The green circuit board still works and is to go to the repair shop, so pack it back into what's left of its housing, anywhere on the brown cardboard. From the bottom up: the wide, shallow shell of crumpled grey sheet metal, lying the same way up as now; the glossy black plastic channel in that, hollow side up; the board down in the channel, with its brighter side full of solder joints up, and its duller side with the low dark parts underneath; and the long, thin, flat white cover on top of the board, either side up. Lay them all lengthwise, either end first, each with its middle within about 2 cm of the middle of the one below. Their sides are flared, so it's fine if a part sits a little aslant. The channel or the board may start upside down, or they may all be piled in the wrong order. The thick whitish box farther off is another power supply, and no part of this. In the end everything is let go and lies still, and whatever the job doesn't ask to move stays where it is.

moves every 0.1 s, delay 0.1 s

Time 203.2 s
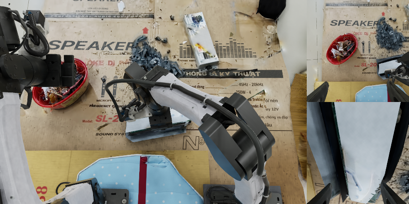C569 R495705312502600493480507598074 L431635322504589546600497498092

R521426506507500507512
R535431504507500507510
R537443503506500506510
R531453502505499505506
R517469501504498504500
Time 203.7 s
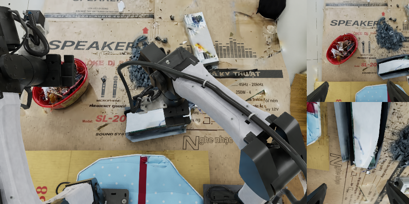C569 R507683311499600496481504598090 L431635322504589546600497498092

R507479503503499504500
R501483503504499504500
R500484503503500504500
R500484502503500504500
R500484502503501504500
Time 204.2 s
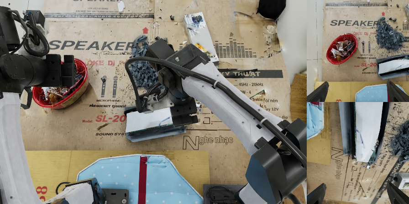C569 R510680311499600496479504598092 L431635322504589546600497498092

R499485502503501503500
R499489502503501503500
R499495501
hold
hold
